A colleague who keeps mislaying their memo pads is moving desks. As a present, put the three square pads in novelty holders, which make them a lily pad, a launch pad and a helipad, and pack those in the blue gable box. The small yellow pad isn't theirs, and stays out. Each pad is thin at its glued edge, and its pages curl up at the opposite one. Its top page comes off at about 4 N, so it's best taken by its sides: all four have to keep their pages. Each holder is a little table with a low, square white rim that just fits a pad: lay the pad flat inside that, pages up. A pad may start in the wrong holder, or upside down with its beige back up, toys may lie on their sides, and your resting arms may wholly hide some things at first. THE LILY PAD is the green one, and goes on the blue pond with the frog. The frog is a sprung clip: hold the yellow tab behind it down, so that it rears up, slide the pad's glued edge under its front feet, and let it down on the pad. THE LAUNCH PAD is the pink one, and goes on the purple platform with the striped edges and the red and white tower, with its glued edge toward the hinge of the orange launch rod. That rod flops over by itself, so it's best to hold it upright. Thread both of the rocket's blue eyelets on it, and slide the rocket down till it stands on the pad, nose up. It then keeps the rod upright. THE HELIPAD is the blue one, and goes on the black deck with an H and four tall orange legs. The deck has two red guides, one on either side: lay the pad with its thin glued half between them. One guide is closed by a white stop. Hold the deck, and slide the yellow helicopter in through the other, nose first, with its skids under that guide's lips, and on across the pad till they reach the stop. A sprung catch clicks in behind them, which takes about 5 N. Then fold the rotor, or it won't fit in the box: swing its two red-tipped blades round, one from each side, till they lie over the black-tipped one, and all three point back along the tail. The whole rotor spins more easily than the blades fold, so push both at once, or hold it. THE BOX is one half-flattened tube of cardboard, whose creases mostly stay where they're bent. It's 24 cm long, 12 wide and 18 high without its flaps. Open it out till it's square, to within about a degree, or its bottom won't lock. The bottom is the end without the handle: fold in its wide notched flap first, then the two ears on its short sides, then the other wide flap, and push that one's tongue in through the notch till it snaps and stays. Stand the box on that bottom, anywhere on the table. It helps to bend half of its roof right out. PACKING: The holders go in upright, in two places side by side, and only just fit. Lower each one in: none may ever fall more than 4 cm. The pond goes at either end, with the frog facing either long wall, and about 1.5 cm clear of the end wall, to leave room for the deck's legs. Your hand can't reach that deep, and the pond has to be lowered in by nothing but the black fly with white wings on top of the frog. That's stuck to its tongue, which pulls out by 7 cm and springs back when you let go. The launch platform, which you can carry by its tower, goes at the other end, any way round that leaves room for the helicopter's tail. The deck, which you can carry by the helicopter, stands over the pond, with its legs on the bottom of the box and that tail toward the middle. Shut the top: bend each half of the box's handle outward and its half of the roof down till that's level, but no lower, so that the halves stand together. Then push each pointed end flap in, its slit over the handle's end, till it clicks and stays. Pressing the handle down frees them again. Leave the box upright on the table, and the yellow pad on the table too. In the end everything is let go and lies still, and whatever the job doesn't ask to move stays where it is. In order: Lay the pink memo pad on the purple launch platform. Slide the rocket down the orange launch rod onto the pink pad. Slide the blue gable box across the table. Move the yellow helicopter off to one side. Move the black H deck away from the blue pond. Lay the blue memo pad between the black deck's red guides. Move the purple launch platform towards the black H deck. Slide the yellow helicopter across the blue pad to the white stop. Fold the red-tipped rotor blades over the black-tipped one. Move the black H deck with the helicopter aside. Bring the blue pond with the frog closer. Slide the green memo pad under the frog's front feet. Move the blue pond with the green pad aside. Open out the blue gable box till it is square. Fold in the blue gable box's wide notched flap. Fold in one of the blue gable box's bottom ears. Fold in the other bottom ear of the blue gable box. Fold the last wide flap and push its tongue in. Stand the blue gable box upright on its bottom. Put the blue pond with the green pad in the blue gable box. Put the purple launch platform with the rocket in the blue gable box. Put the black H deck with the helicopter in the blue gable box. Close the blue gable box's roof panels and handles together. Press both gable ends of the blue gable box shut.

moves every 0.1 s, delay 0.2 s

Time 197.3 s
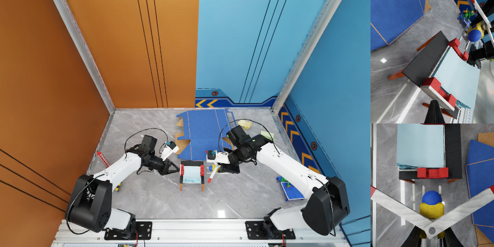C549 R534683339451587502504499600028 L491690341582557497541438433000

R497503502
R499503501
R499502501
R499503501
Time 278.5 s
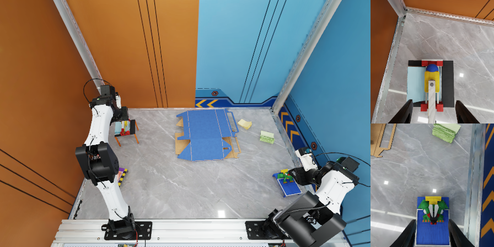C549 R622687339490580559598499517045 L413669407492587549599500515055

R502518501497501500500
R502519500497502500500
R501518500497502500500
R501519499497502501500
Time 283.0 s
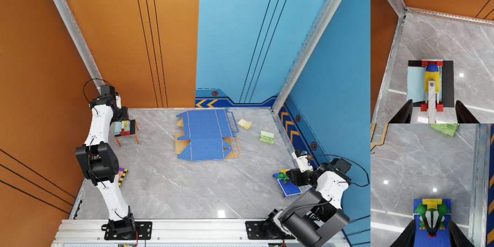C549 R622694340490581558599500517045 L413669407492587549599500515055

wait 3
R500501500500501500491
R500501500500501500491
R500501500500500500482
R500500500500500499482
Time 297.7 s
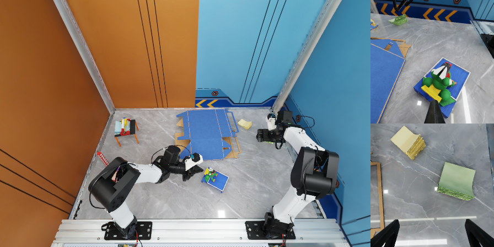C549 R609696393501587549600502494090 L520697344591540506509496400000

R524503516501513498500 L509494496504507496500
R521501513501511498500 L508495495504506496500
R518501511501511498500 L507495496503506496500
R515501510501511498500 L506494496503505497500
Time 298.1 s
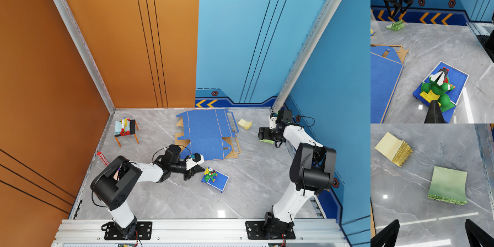C549 R613699397506587549599502485090 L522696344593538504504498400000

R514502509501511498500 L505493497503504497500
R514503509501511498500 L505493497503504497500
R511500508502509498500 L505493497502504497500
R511499508502509498500 L505493497502504497500
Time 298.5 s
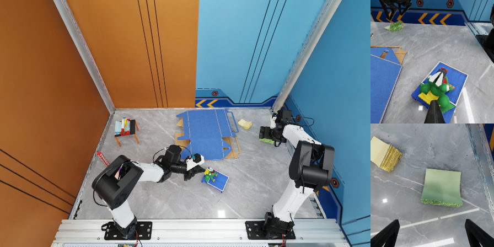C549 R616701398510588547597502476090 L522697344593537503503499400000

R510499509502509497500 L505493497502504497500
R509499508501507497500 L504494498502503497500
R508499507501505498500 L504494498502503498500
R507497506501503498500 L504494498502503498500
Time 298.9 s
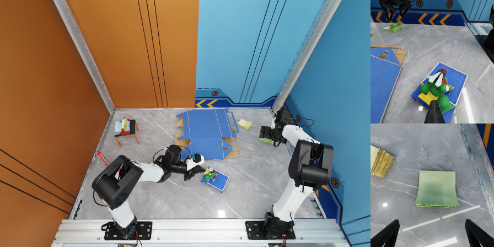C549 R618702399514587546595501469090 L522696343593537502503499400000

R506495506501503498500 L504494497502503498500
R506495506501502498500 L504495497502503498500
R506495506501502498500 L504495497502503498500
R506497505501502498500 L504495497502503498500
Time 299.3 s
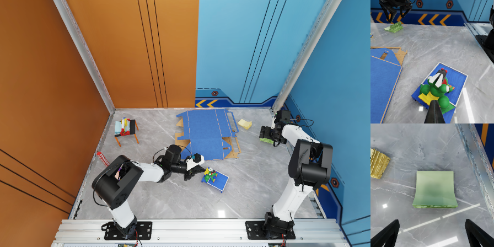C549 R618702399515588546594501467090 L522696344593536502503500400000

R505497505 L504495497502503498500
R505497505 L504495497502503498500
R505497505 L504495498502503498500
R506497505 L503495499501502498500
R506498505 L502497500
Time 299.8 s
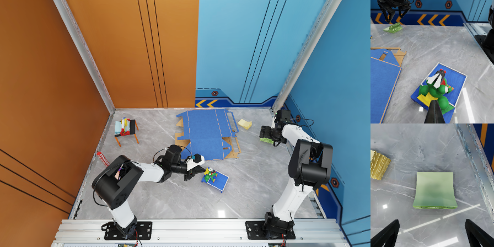C549 R618702399515587546594501467090 L523696343593536502502500400000

R505498504
R504498503
R504498504
R504498504
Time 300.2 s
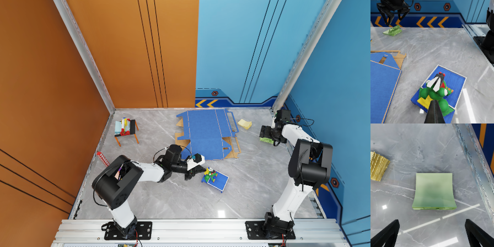C549 R619702399516587546594501467090 L523695343594535501501501400000

R504498504
R503498504
R503498504
R503498503
R503498502
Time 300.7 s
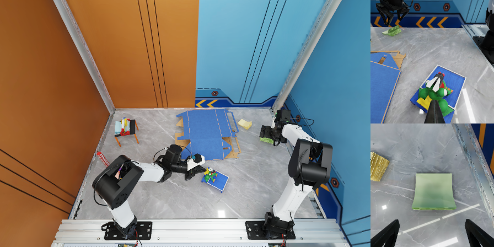C549 R619702400516587546594500466090 L523695343594535500500501400000

R503498502
R502498502
R502498502
R501498502
R501498502
R501499502
R502499502
R501499502
R501499502
R501499502
R502499501
R502499501
R503508505
R504516507
R503516507
R503517506
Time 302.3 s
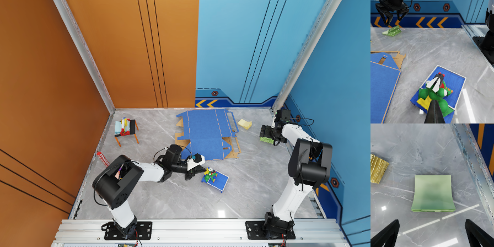C549 R619703400517587547594500466090 L523695343594535500500501400000

R502515505
R502514504
R501515502
R501515500
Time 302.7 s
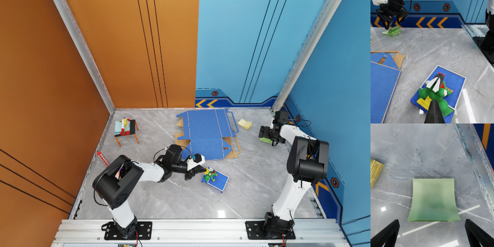C549 R620707403517587547594500466090 L523695343594535500500501400000

R501516499
R500515497
R500516497
R500517496
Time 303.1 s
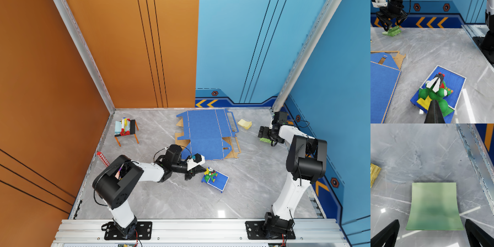C549 R621709405517586548594500466090 L523695343594535500500501400000

R500515497
R499513495
R499510495
R499508495
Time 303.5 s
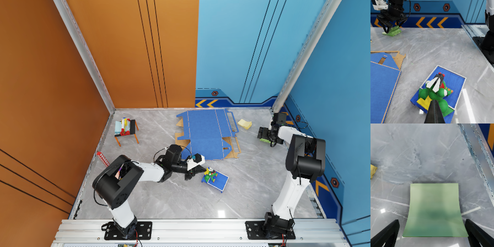C549 R621712405517586548594500466090 L523695343594535500500501400000

R499508494
R499508494
R499508494
R499508494
R499508494
R499508494
R499507494
R500505496
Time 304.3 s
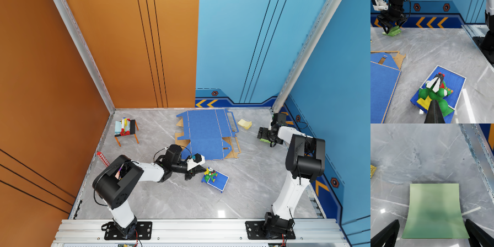C549 R621712405517586548594500466090 L523695343594535500500501400000

R500503498
hold
hold
hold
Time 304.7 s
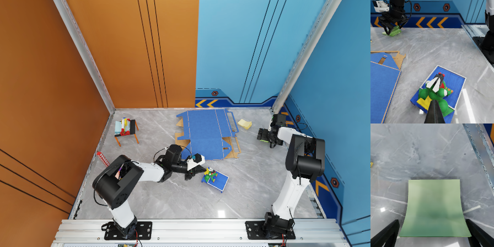C549 R620714404517587547594500466090 L523695343594535500500501400000

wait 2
R500501499499499500495
R500501500499499500495
R500500500500499500495
R501499500500500500495
R501499500500500500495
R500499500500500500495
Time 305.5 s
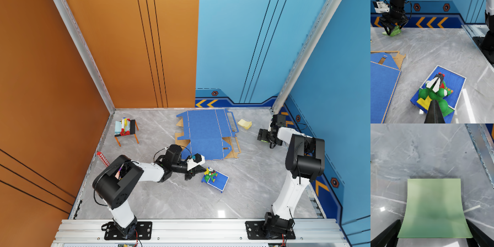C549 R620714404517587547594500466084 L523695343594535500500501400000

R500499500500499500495
R500499500500500500495
R500498500500499500495
R500499500500500500495
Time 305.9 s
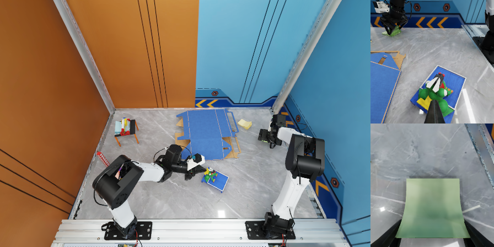C549 R620714404517587547594500466077 L523695343594535500500501400000

R500499500500500500495
R500499500500499500495
R500499500500500500495
R500499500500500500508
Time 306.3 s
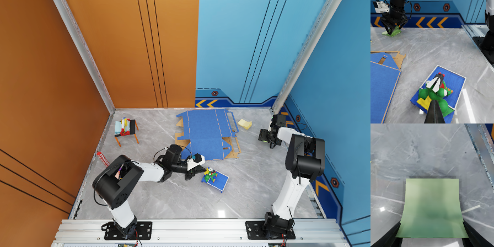C549 R620714404517587547594500466074 L523695343594535500500501400000

hold
hold
hold
hold
